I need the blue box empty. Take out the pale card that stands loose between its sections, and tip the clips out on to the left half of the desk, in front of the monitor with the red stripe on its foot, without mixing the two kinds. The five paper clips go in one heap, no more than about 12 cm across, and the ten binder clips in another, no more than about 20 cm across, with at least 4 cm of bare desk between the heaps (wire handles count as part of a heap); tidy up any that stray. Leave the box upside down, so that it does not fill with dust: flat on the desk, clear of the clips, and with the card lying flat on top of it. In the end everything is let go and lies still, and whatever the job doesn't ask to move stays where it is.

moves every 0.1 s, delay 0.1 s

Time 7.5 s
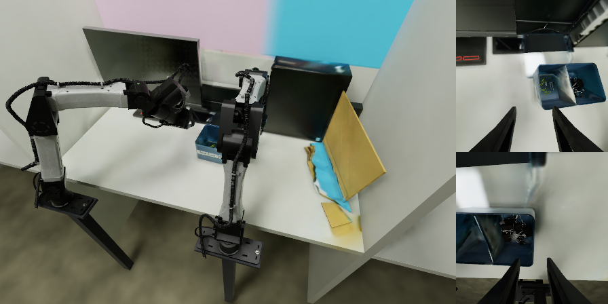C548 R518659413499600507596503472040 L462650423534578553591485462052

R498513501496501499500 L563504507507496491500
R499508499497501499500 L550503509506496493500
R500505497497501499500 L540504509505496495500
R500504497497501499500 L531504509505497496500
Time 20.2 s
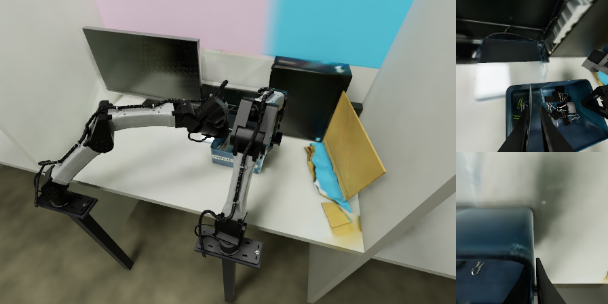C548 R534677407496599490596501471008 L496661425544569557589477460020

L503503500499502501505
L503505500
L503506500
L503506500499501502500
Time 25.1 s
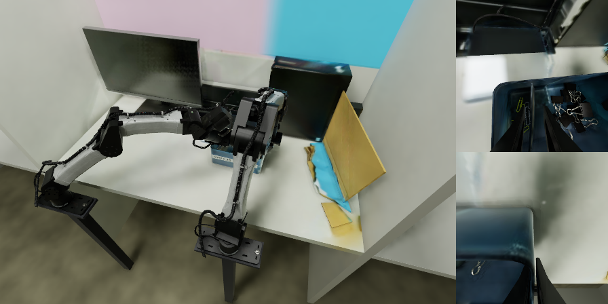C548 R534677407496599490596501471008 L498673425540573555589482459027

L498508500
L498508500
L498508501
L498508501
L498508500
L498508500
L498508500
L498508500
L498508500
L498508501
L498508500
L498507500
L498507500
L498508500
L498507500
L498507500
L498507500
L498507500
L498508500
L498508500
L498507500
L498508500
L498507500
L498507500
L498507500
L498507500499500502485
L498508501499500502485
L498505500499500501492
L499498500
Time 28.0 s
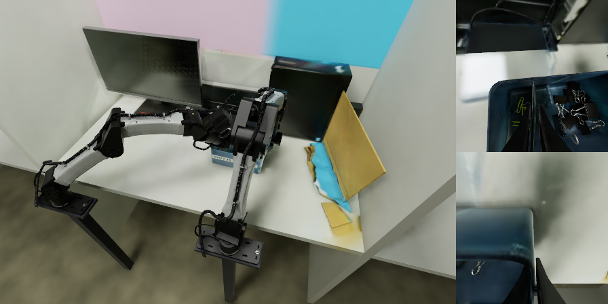C548 R534677407496599490596501471008 L498675424539574555590483459013

L499497501
L499497501
L499497500
L499497501
L499497501
L499497501
L499497501
L499497501
L499497501
L499498500
L499497500
L499497500
L499498500
L499498500
L499498500
L499498500
L499497500
L499498500
L499498500
L499498500500500500486
L499498500500500500486
L498498501
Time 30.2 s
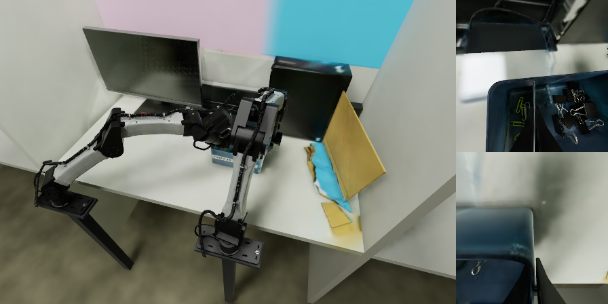C548 R534677407496599490596501471008 L498675424539574554589483459003

L498499501
L498498501
L498498501
L498498501
L498487501500500498498
L499475501501500496498
L498461501502500494498
L498447500503500491498
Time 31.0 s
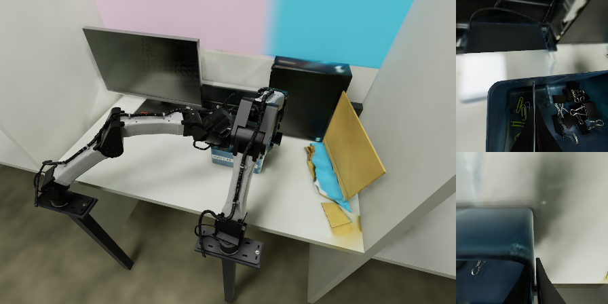C548 R534677407496599490596501471008 L498675424539574554589483459002

L499447500503499491498
L500434501504499488498
L501426501505499486498
L500429500505499487498
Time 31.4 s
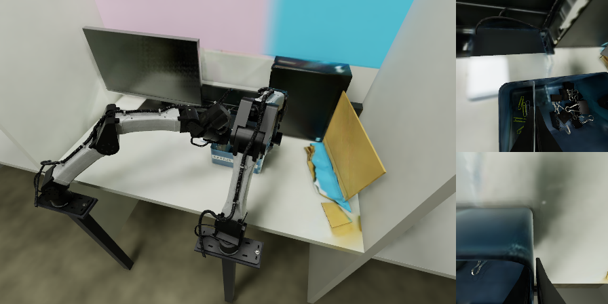C548 R534677407496599490596501471008 L497669424541573554589481459002

L499427500505499486498
L498429500505499487498
L497433499504499487498
L498444500504499489498
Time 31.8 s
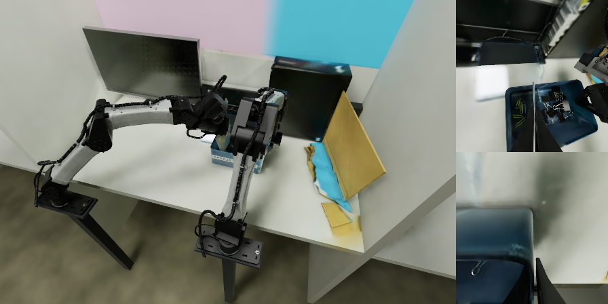C548 R534677407496599490596501471008 L497656424547569556587475458002

L498447500504499490498
L498449500504499490498
L498449500504499490498
L497445500504499490498
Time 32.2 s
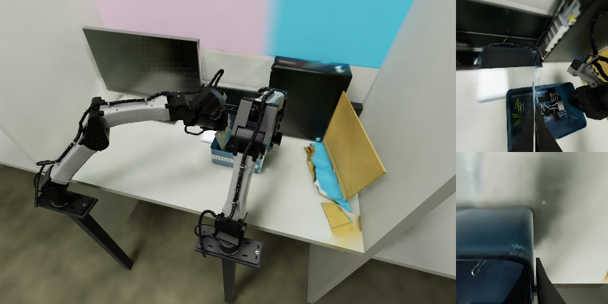C548 R534677407496599490596501471008 L496652424549567556586473458002

L497444500504499489498
L498444500504499489498
L498443500504499489498
L498443500504499489498
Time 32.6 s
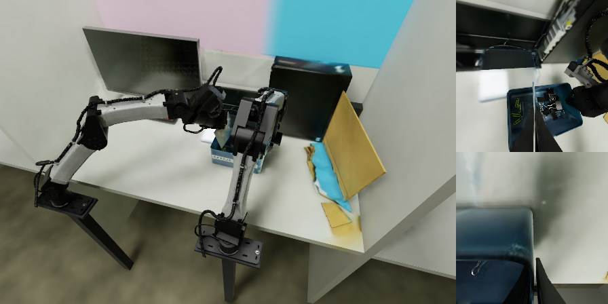C548 R534677407496599490596501471008 L496649424549566557586472458002

L498443500504499489498
R500500500500500500492 L498446500504499489498
R500500500500500500492 L498448500504499489498
L498450500504499489498
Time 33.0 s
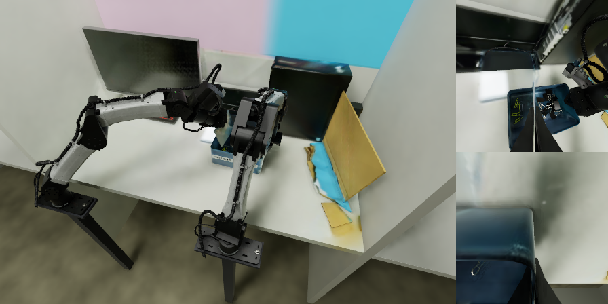C548 R534677407496599490596501471002 L496647424550565557586471458002

L499452500504499490498
L499454500504499490498
L499456500503499491498
L499456500503499491498
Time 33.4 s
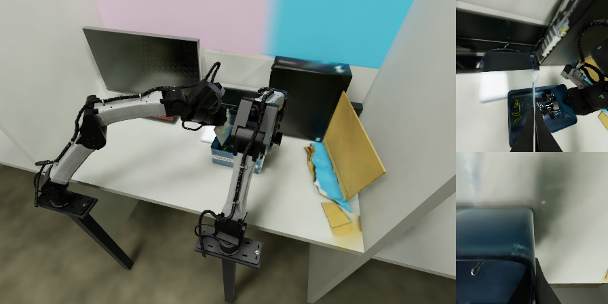C548 R534677407496599490596500471002 L496645424551565557586471457002

L499456500504499491498
L500458500503499491498
L499460500503499491498
L499460500503499491498
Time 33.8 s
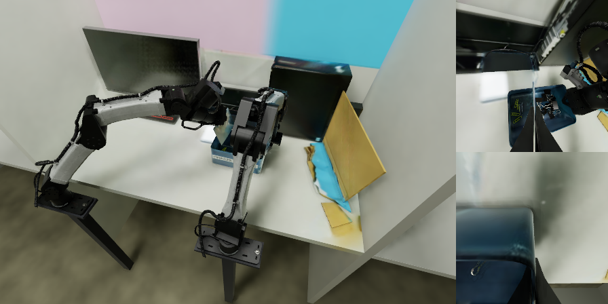C548 R534677407496599490596500471002 L496645424551565557586470457002

L500460500503499491498
L500460500503499491498
L500460500503499491498
L500460500503499491498
L500460500503499491498
L499462500503499491498
L499469500503499493498
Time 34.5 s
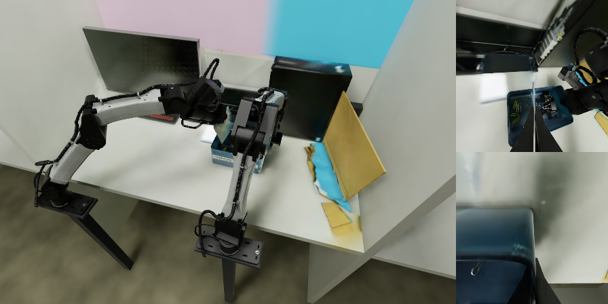C548 R534677407496599490596500471002 L496641424552563558585469457002

L499480500502499495498
L501492501501499497498
L502498501
L502498501
